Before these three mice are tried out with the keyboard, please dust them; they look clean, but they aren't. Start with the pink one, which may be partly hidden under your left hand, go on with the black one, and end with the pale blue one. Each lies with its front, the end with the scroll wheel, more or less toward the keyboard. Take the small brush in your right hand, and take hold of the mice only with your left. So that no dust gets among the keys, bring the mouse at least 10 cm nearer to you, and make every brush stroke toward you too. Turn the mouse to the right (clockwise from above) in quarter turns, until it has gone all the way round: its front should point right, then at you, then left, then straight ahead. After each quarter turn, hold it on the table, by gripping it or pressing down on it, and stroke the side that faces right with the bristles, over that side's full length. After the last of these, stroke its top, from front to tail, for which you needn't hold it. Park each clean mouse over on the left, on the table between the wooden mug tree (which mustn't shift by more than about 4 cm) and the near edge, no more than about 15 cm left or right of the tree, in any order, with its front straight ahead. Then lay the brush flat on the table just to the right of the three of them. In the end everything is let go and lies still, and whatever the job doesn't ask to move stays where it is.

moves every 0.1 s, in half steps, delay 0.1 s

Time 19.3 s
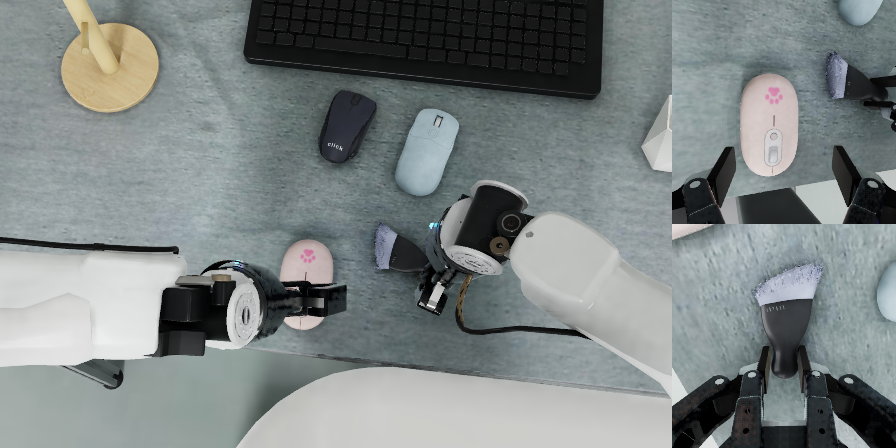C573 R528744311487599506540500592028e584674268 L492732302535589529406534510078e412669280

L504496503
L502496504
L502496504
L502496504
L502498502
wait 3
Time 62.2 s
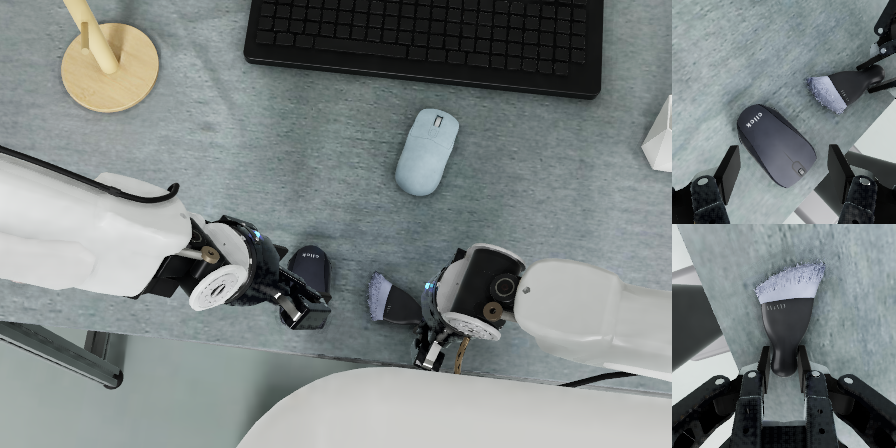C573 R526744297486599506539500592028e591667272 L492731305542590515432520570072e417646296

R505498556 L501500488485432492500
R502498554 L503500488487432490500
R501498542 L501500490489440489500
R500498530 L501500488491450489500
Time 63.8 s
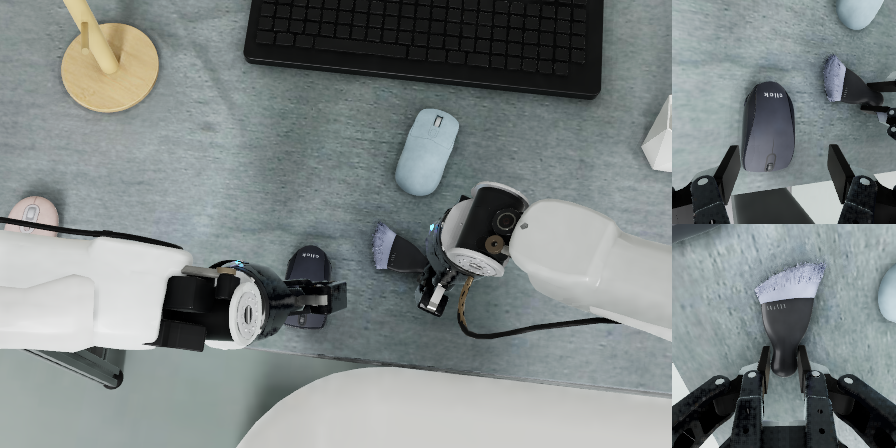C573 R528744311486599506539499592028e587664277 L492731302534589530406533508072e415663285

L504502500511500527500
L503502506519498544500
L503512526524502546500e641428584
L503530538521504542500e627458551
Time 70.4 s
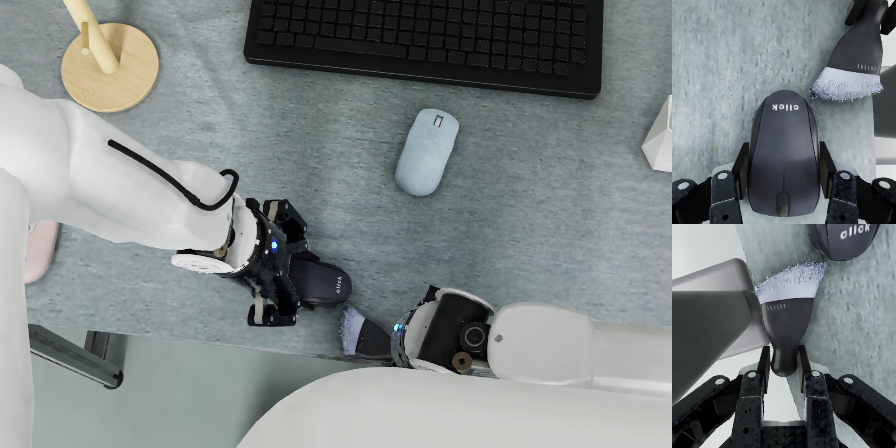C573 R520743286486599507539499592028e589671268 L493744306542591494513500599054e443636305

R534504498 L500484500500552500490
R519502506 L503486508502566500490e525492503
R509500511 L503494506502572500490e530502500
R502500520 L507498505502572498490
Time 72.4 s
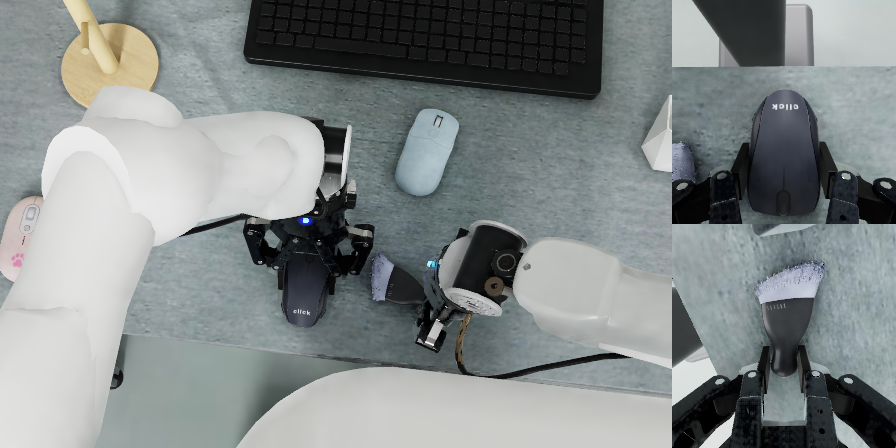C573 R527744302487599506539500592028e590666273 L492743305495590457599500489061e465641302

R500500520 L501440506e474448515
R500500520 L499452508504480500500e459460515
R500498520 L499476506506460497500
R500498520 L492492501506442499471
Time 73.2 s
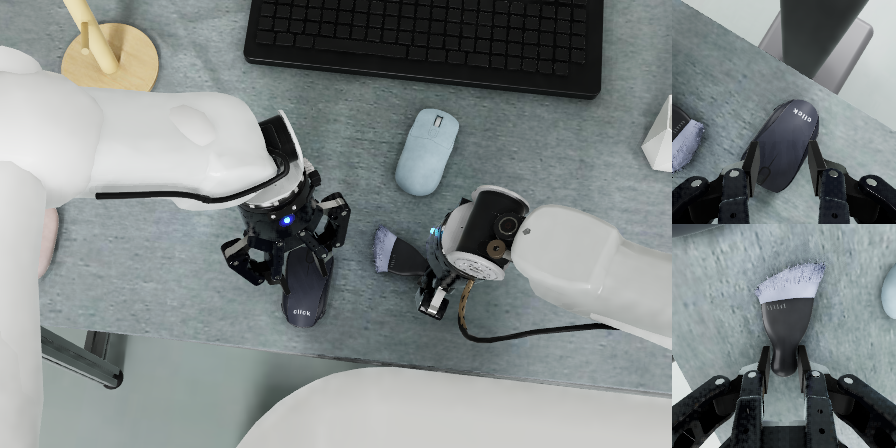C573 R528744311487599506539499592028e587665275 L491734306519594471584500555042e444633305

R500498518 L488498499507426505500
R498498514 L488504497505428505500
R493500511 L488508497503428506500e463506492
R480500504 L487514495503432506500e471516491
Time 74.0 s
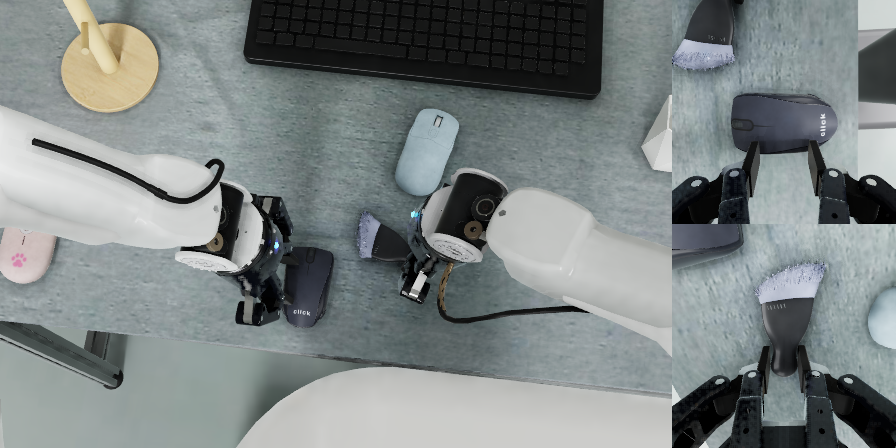C573 R522744314486599506539499592028e581666277 L487738306526597498513498599042e430637303

R476498501 L500504500
R488500501 L500504500
R494500501 L500506500
L500506500
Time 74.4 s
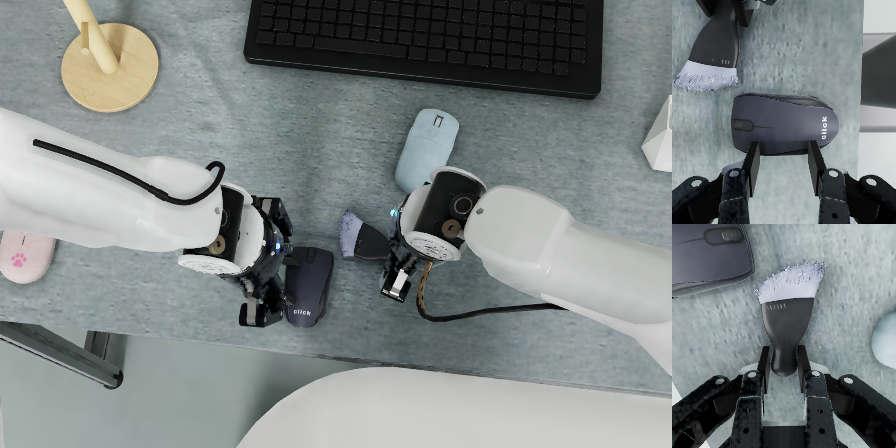C573 R518744315486599506539499592028e577666278 L488738306526597499511498599043e430637303

L498508498
L498508498
L498508498
L498506498
L498506498
L498506498
L498506498
L498506498
L498506498
L498506498
L498506498
L498506498
L498506498
L498506498
R491500493 L498506498
R484500486 L498506498
R480500480 L498506498
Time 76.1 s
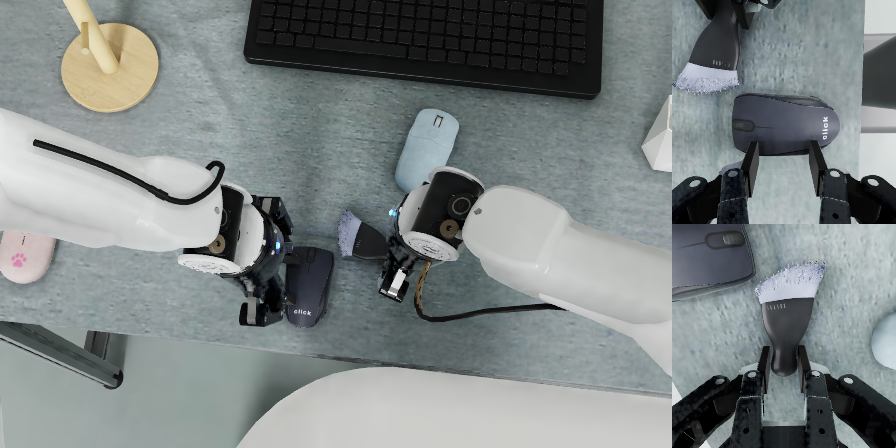C573 R517743314486599507539499592028e577666278 L488738306526596499511498599044e430638303

R482502480 L498506498
R492504467 L498506498
R502504451 L498506498
R503506437 L498506498
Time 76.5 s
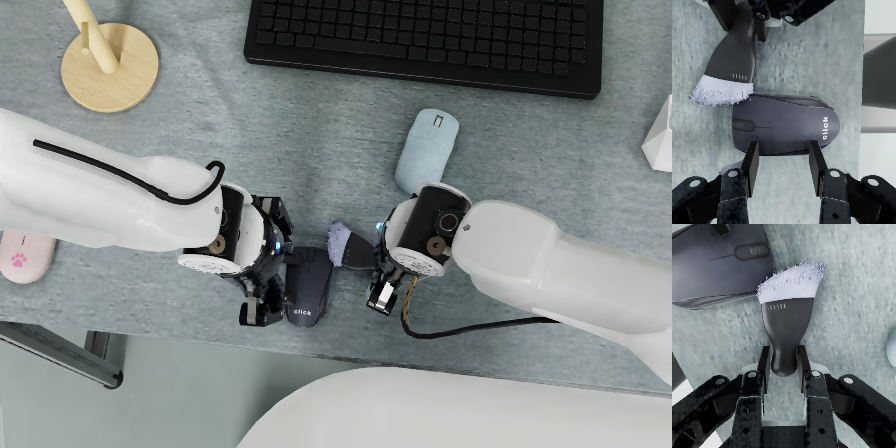C573 R515743309486599507539499592028e577668277 L488739306526596499511498599044e430638303

R494504434 L498506498
R490504433 L498506498
R490502433 L498506498
R488502431 L498506498
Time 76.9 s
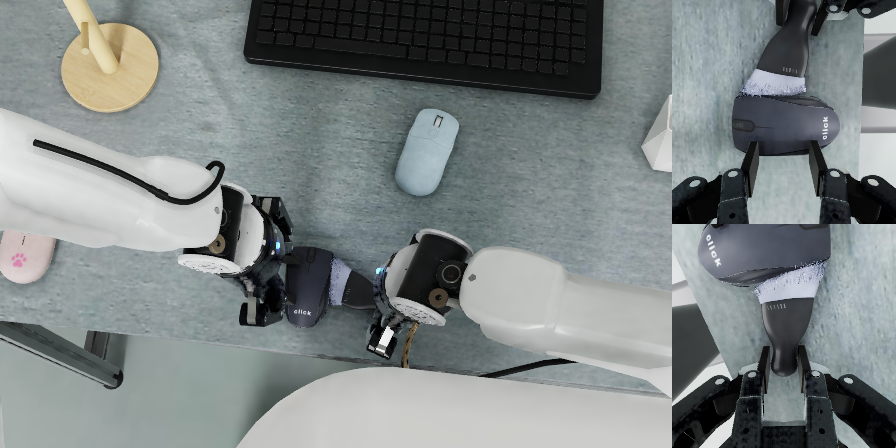C573 R514743297487599507540498592028e580671273 L488739306526596499511498599044e430638303

R486504431 L498506498
R483504442 L498506498
R482502452e495522476 L498506498
R477500462e487522479 L498506498
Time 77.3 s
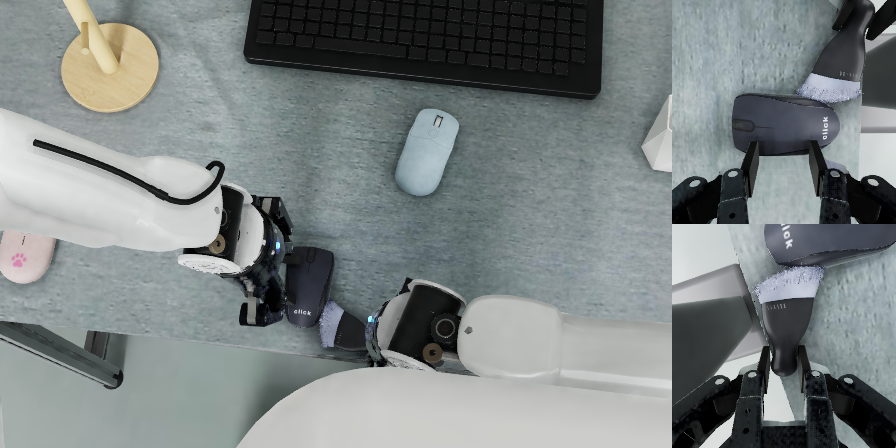C573 R512744287487599507539499592028e581673269 L488739306526596499511498599044e430638303

R472502465 L498506498
R495500474 L498506498
R519500478 L498506498
R543502485 L498506498
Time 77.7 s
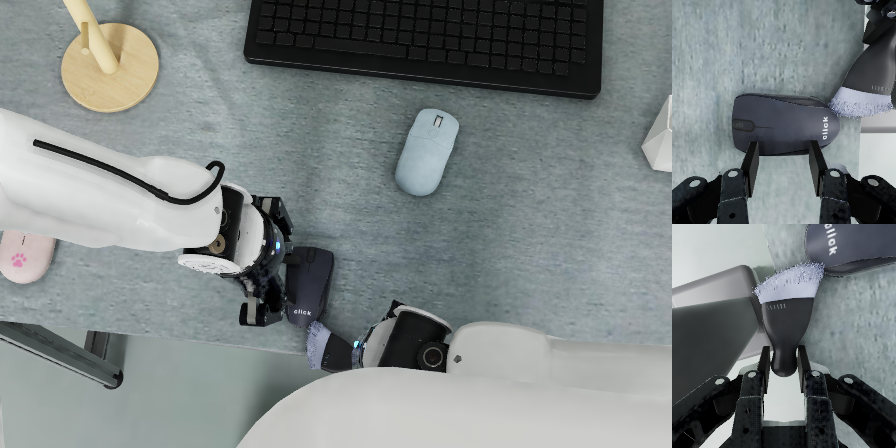C573 R510743281486599507539499592028e581676266 L488739306526596499511498599044e430638303

R549502488 L498506498
R536496512 L498506498
R520490530498500496490 L498506498
R512476563499502494490 L498506498
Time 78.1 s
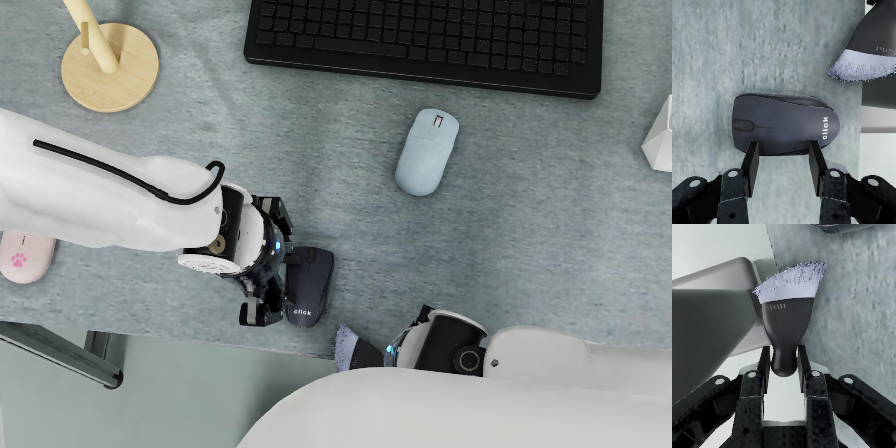C573 R517743282487599505538500592028e586674266 L488739306526596499511498599044e430638303

R509468579499500492490 L498506498
R509464590499500492490 L498506498
R509464590499500492490 L498506498
R499470589499500492490 L498506498
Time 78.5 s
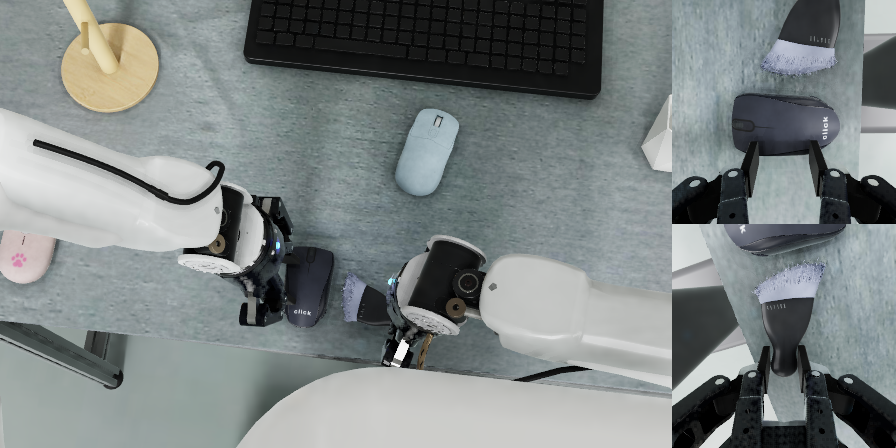C573 R519737297492600503538500592028e583669274 L488739306526596499511498599044e430638303

R489478590499500492490 L498506498
R468488572 L498506498
R452494556500502496490 L498506498
R455502530 L498506498
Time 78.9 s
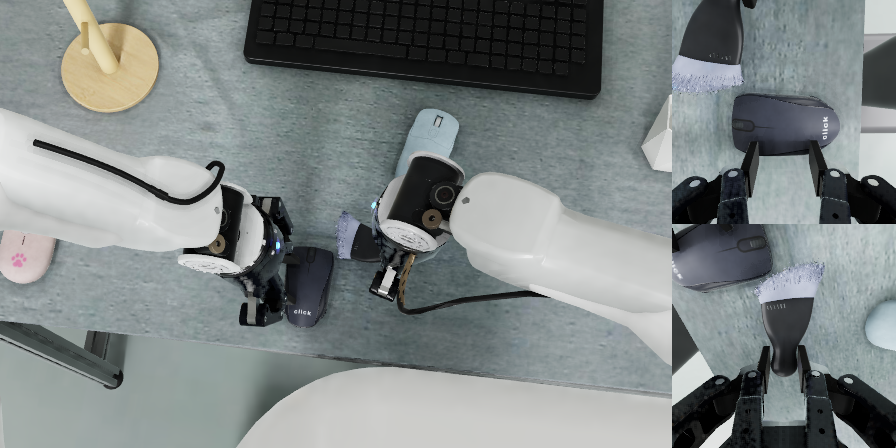C573 R514734314497600501539500592028e573663281 L488739306526596499511498599044e430638303

R465506512 L498506498
R484516498 L498506498
R493522491 L498506498
R501526488 L498506498
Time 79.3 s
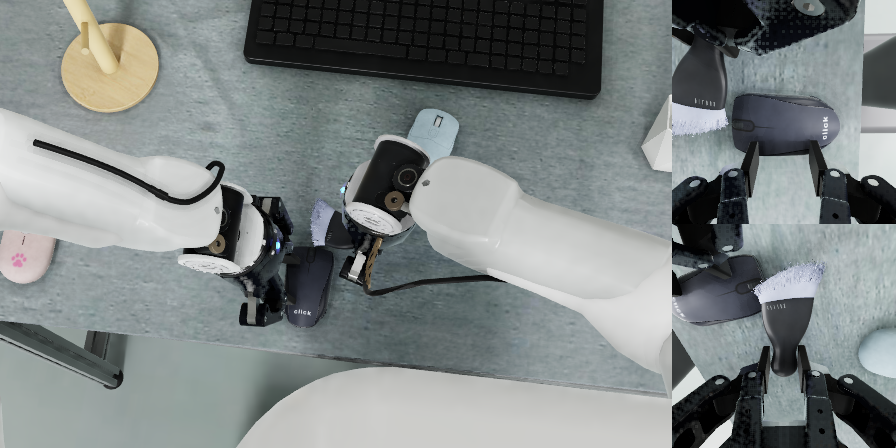C573 R510736315497600502539500592028e566663282 L488739306526596499511498599044e430638303

R500526486 L498506498
R499508474500498496490 L498506498
R497490462 L498506498
R496484450498498496490 L498506498
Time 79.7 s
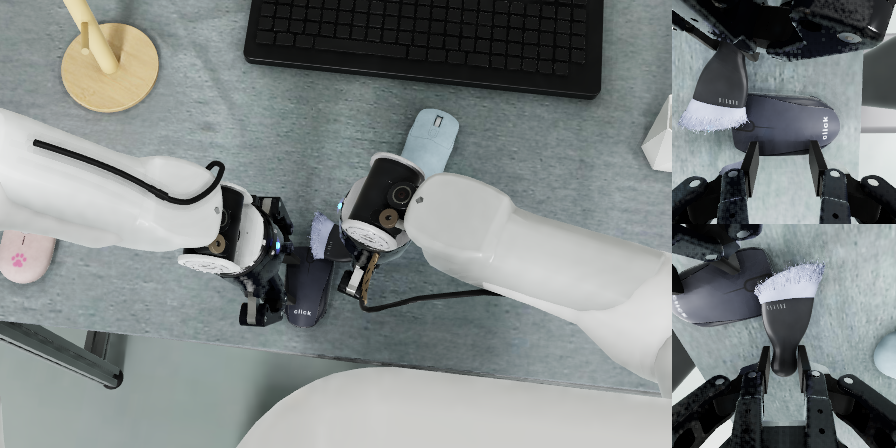C573 R509737311498600502539499592028e566665281 L488739306526596499511498599044e430638303

R499490442495500495490 L498506498
R497494438497500494490 L498506498
R497498438497500494490e504498502 L498506498
R496502436495498495490e502494504 L498506498
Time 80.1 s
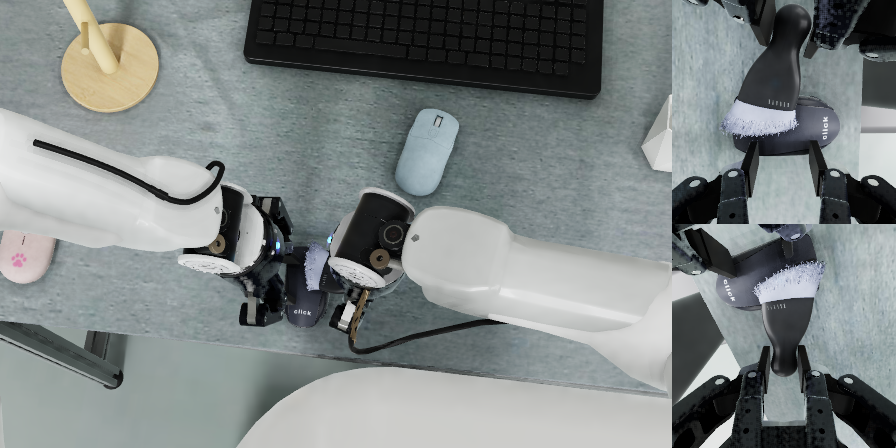C573 R508734301501600500540499592028e568666280 L488739306526596499511498599044e430638303

R497500440497496494490 L498506498
R497504440497498494490 L498506498
R495510440497498494490 L498506498
R496518446495498495490e486502500 L498506498
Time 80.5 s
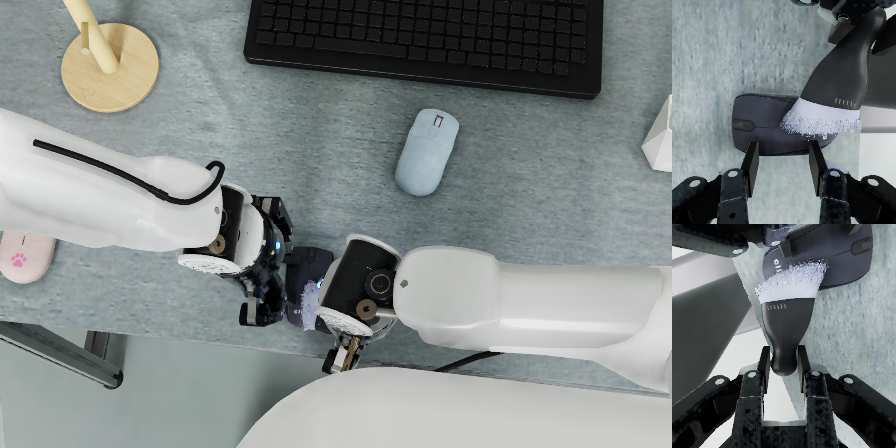C573 R507735289505600499539499592028e567666280 L488739306526596499511498599044e430638303

R496522450495498495490e484498502 L498506498
R502508466 L498506498
R505494471 L498506498
R534494478 L498496498
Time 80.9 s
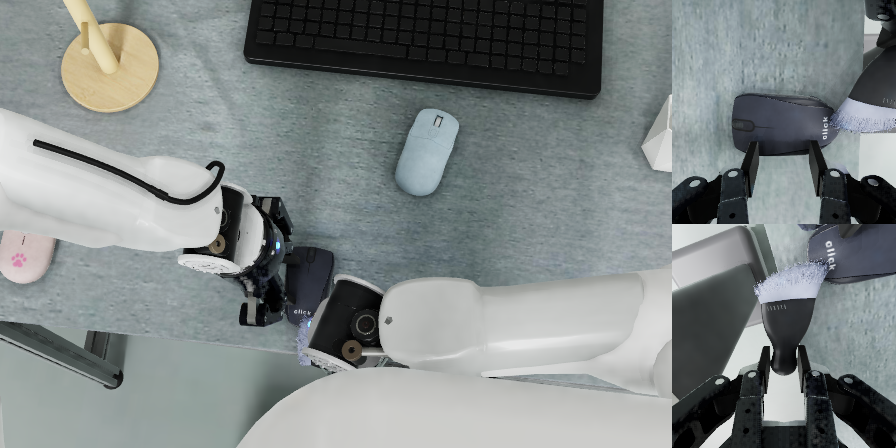C573 R506736281507600497539500592027e568666280 L488739306526596499511498599044e430637303

R563500484 L498486498
R591504489e579474505 L500466498498494500500
R602504492e591466501 L502452502496486500500
R613504517504502503490 L506464501492462497530
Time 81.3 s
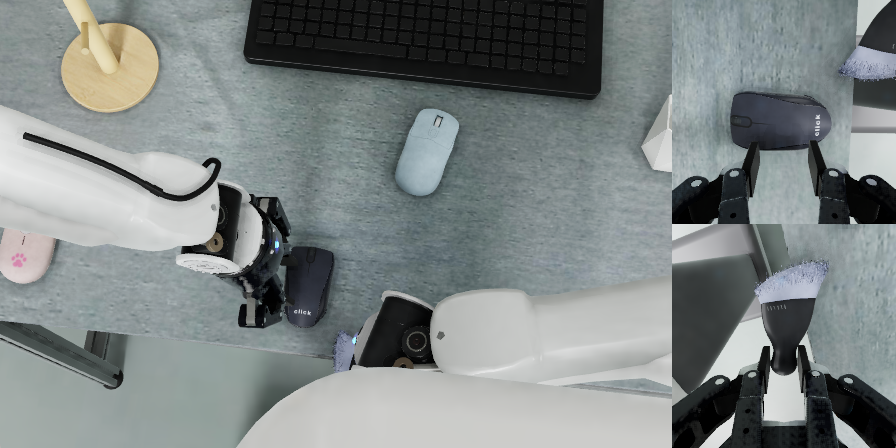C573 R522736278507600497538500592027e581663278 L487733305526597498506501600042e428636302

R614508531505502511490 L508484499489442495530
R618514558510502519490 L505498491485434494520
R614518581513502523490 L509500489483430492500
R591516586511504521490 L509500491484428488500e458554473
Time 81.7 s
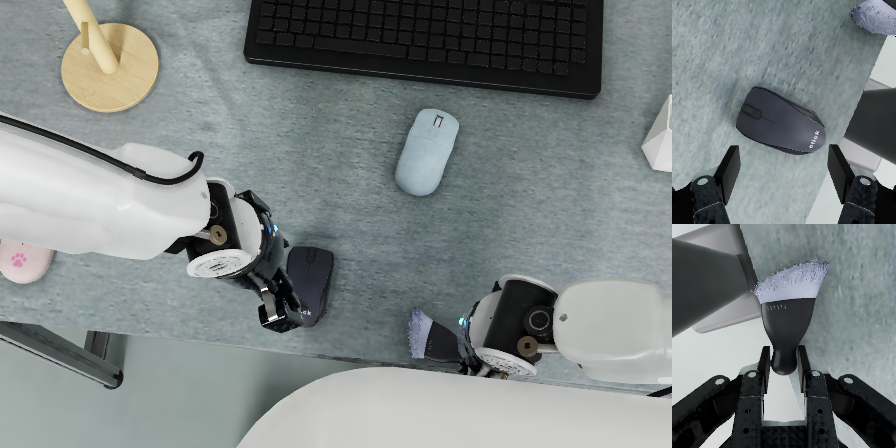C573 R543739289492600503537500593027e601656273 L489731305529596502459511590072e423639300

R564514583511504521490 L511500489488428485500e458560467
R533510555508504513490 L506502485488428485500
R517506528505502505490 L509502487488430485500
R503502510 L509502489492428483500
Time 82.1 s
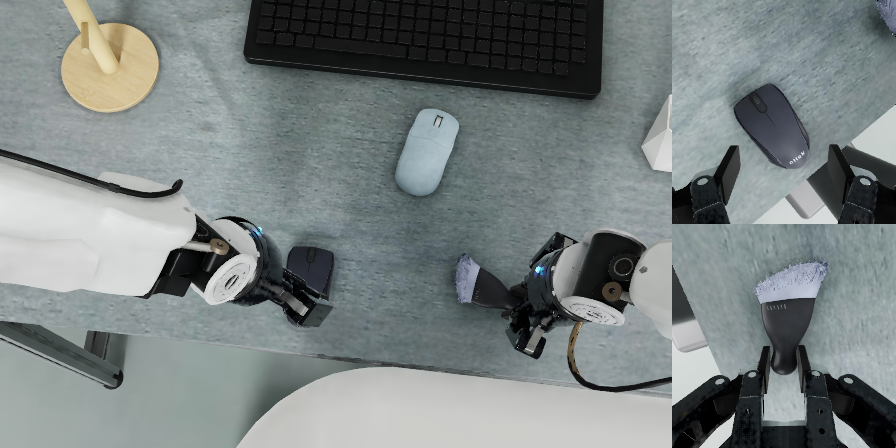C573 R551741300482598508539500592027e609652269 L491731304535593511423521561072e417649294

R504502503 L509502487494428481500
L506504483494442485500
L506504485497454488500
L505502491499474492500
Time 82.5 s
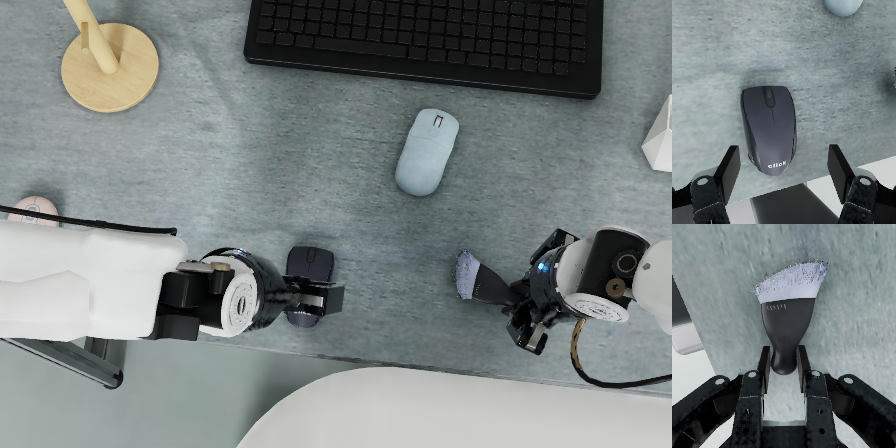C573 R551741301481598508538500592027e609652269 L492731303536589528407533515072e413663285

L507502489498494496500
hold
L504498502
L502498502
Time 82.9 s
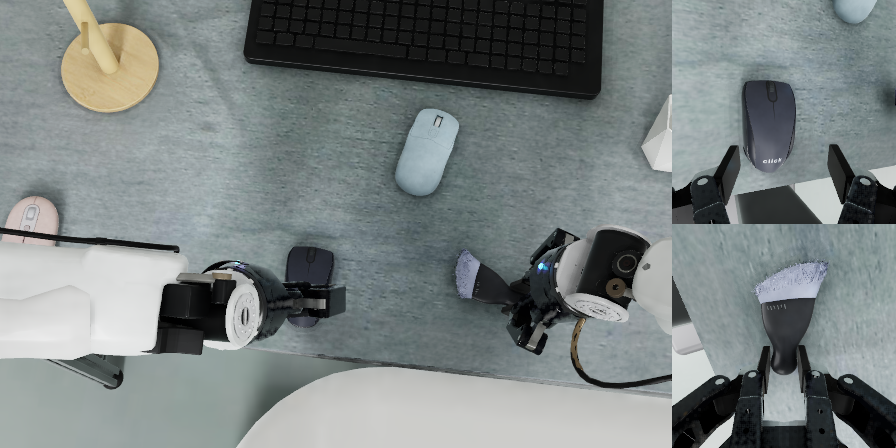C573 R551741301481598509538499592027e609652269 L492731302536589528407534512072e414665283

L502498502
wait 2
R500502500 L500498500503498506500
R500504500 L500500500505498511500
R500510500 L504500502513498527500
R498516500 L501500512521496544500
R498514496 L502512530524498548500e646422589
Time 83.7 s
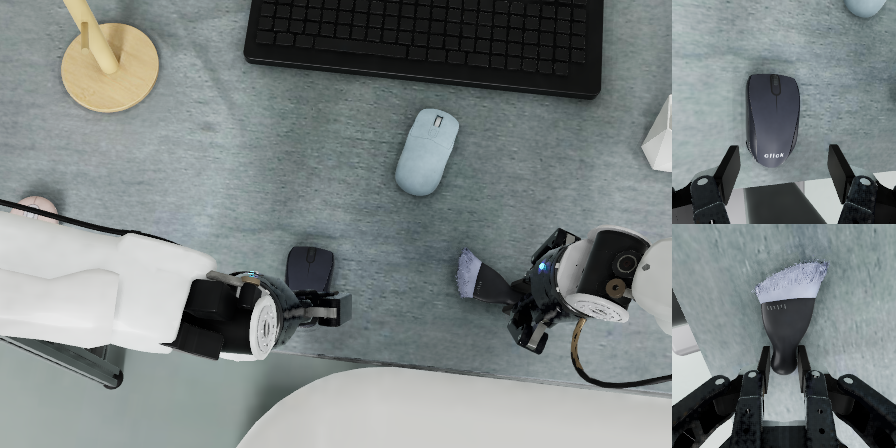C573 R551743302481598509539499592027e609653269 L493733300523592532403521509072e424660291

R497510494 L499530540523500544500e636452556
R500508496 L508540537517504522500e587484522
R500508498 L506552519505504505500
R498508496 L499542506
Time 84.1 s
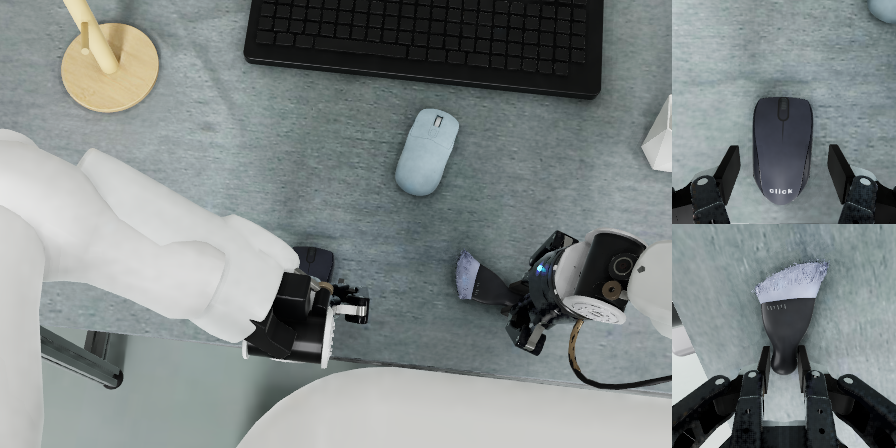C573 R551744302481598509539499592027e608654269 L493739306506591542401501511072e441653300

R498508496 L498526498
R498508496 L500512498500500502460e527484509
R500510496 L500504498500500502460e532474512
R501508494 L497490508504502502460
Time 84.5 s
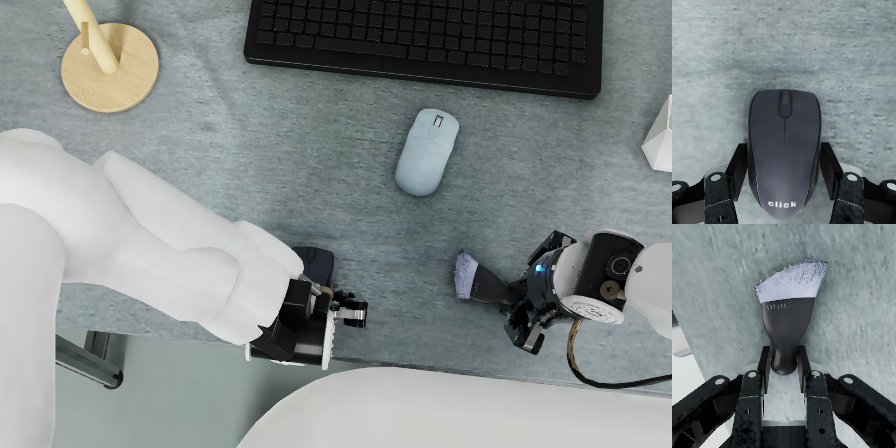C573 R551745302480598509539499592027e608654269 L493744306505591541401500511053e445652300

R501506494 L491486505502500500460
R501506494 L459486509500500500460e483462512
R501506494 L429484516502500500460e463450514
R501506494 L396488526
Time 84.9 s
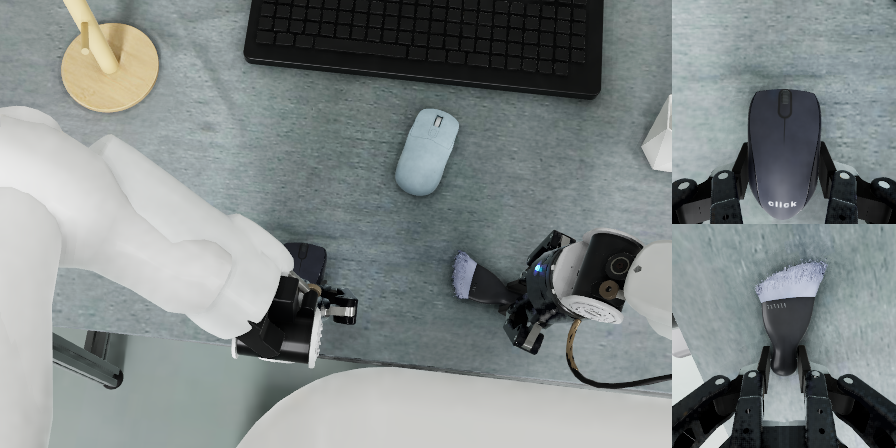C573 R551745302480598509539499592027e608654269 L486742307506591542401501511053e442647302

R501506494 L382496526
R503506494 L372498527
R503506494 L374498527
R501504494 L372498525
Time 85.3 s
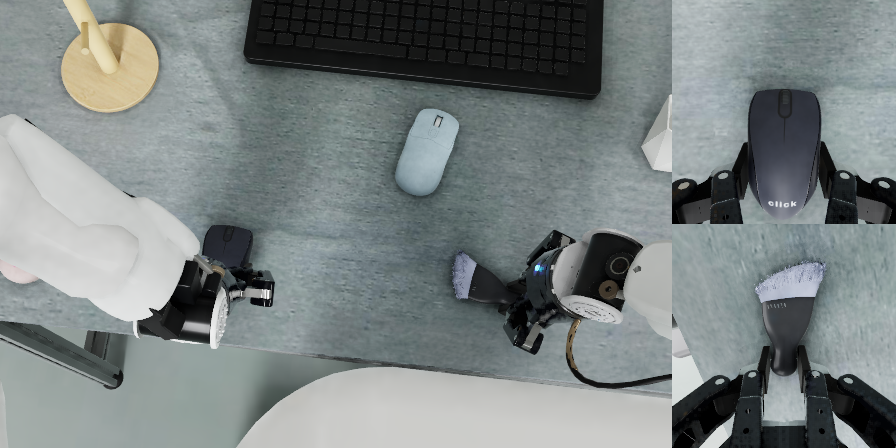C573 R551745302480598509539499592027e608654269 L466741312506591542401501512053e428639302

R501504494 L372498523e407470467
R503502494 L378502525e413480462
R503498494 L384510522
R501498494 L419510514
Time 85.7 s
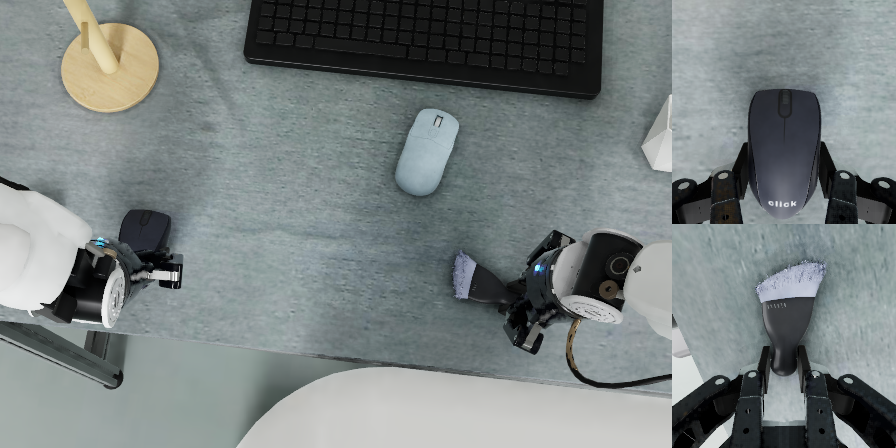C573 R551745302481598509538499592027e608654269 L439742317506591542401501512053e412634296

R502498496 L451508508
L480508504e480508486
L490508501e484512488
L496506497
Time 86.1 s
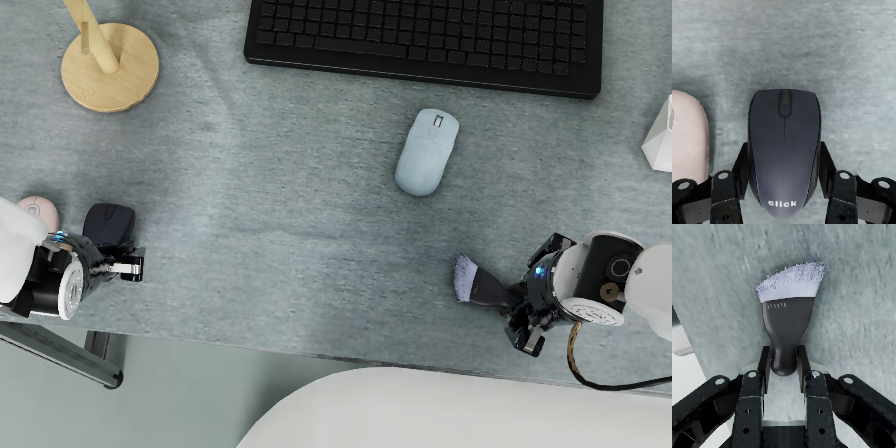C573 R551745301481598509538499592027e608654269 L434744318505590542401501511053e407634293

L496502498
L496500500500500500516
L496500500500500500516
L496500500500500500514
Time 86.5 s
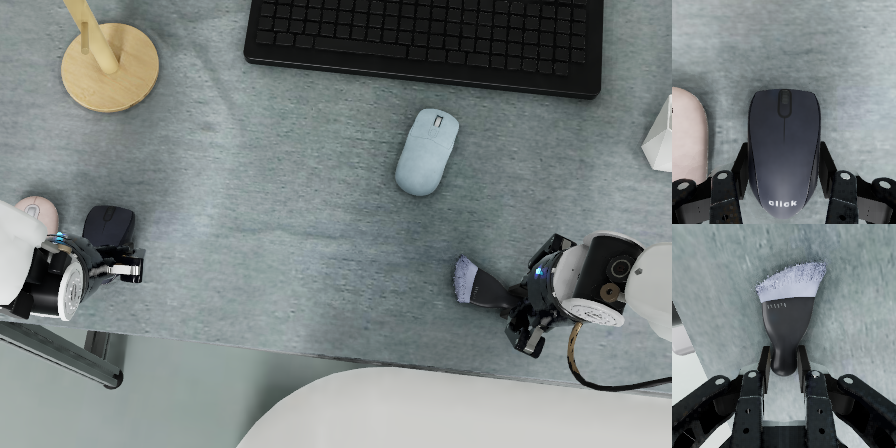C573 R551745301481598508538500592027e608654269 L433744318505590542401501511065e407635293

hold
hold
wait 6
L500486500
L500472500
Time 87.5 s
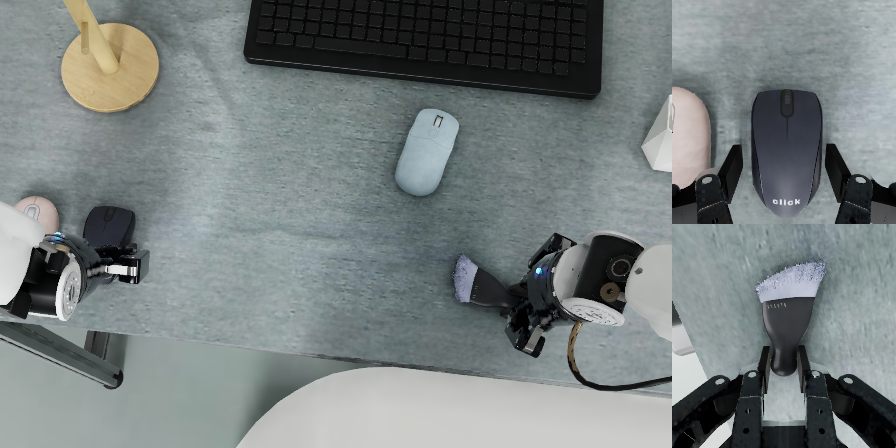C573 R551745301481598509538499592027e608654269 L433744318505591542401501511068e406634292

L502442502
L504418502
L529436503502502500500e480464488
L550466500504504500500e500498500
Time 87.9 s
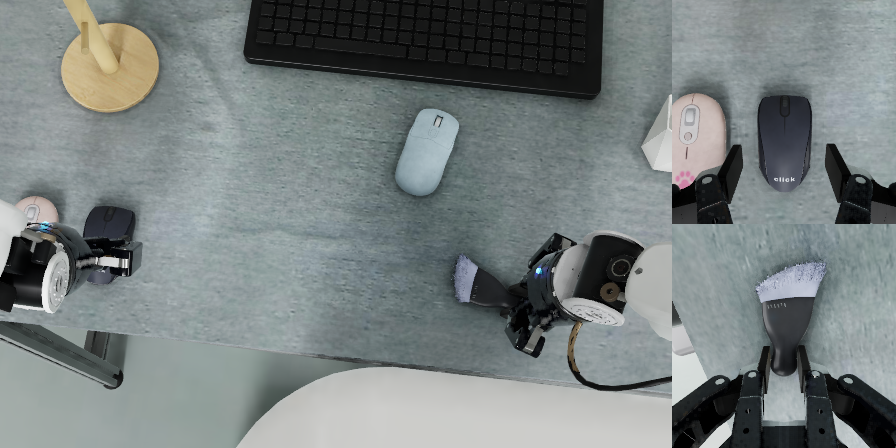C573 R551745301481598509538499592027e608654269 L435731318505590542401500512068e404626292

L587490490504510498507
L613500485504514498507
L630504493504516498505
L631504500504516498500
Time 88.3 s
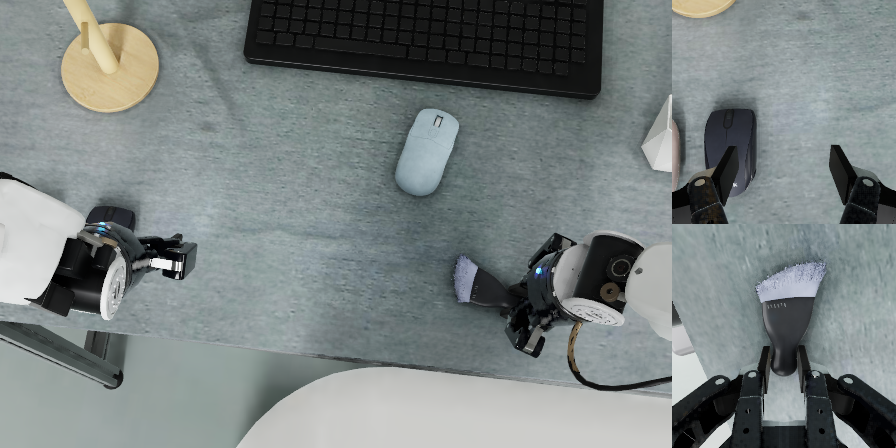C573 R551745301481598509538499592027e608654269 L454729317508589545402500519075e412629296

L633502516506518497500
L634502524506518497500
L634502528504516498500
L634502528504516498500
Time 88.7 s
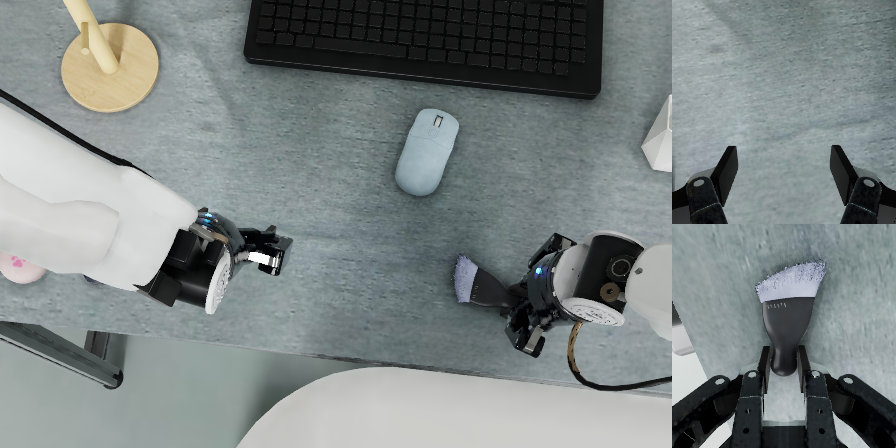C573 R551745301481598509538499592027e608654269 L481729322515587547405500530075e431635303

L635502530506516497500
L634502528506516497500
L630510529504516498500
L628518527504514498500
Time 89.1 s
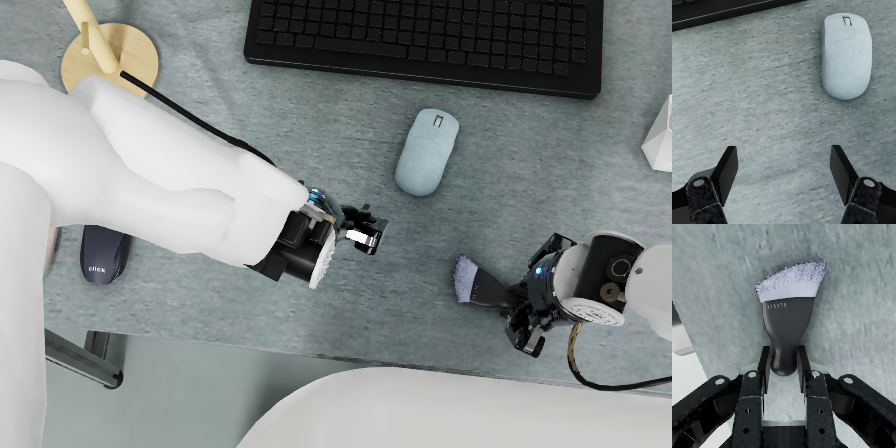C573 R551745301481598509538499592027e608654269 L503730329520585548408500538075e448637305

L597520517504510498500
L567518506502508498500e544532485
L530512502e515524492
L511506495
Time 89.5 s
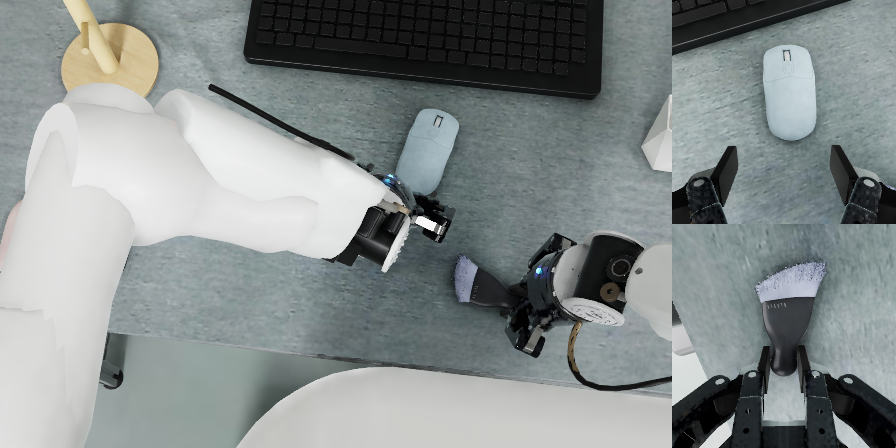C573 R551745301481598509538499592027e608654269 L521733333524584549410500544075e462642303

L503502496
L503500496
L503502496
L503502496
L503500496
L502500498
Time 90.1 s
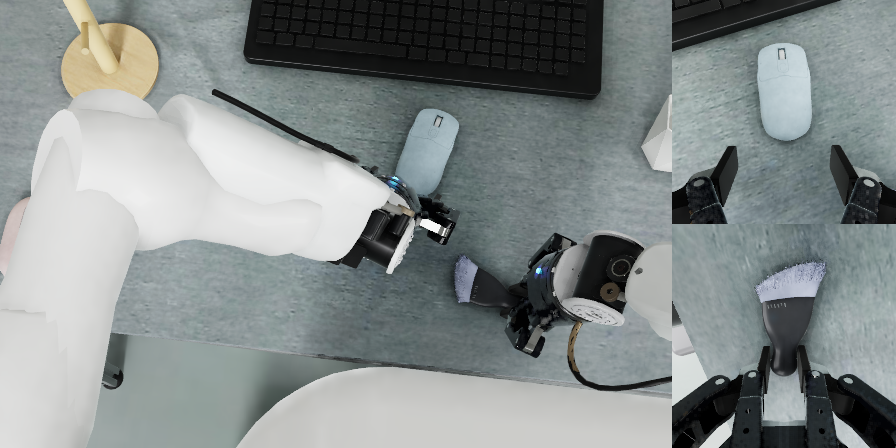C573 R551745301481598509538499592027e608654269 L521733333524584549410500544075e463643302

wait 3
L503500508
L508500515
L519504538
L527508557
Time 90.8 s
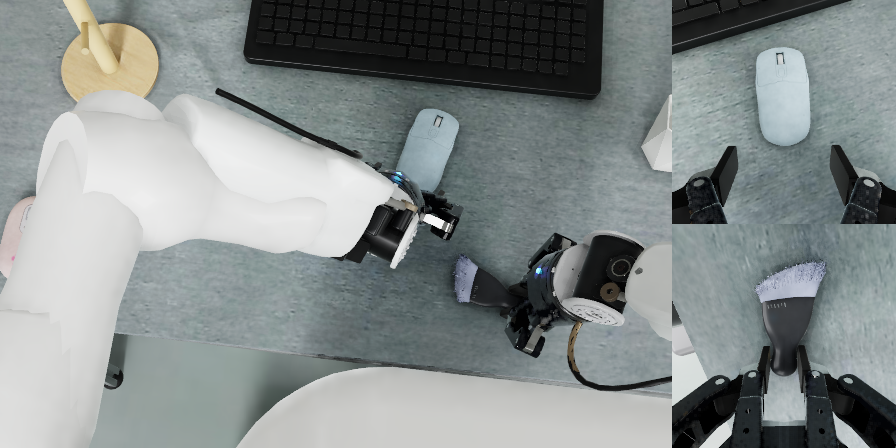C573 R551745301481598509538499592027e608654269 L523734337525584548410501544075e465645301

L527524555e530542478
L524540546e531560470
L512552519
L506544503
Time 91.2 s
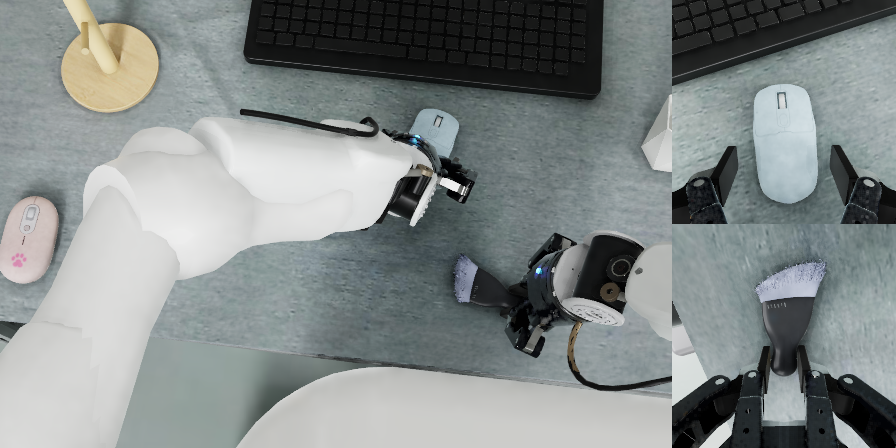C573 R551745301481598509538499592027e608654269 L527739346525584549410501545075e470651298

L500528498
L498514498
L498504500500500500460
L498502500500500500460e494510499
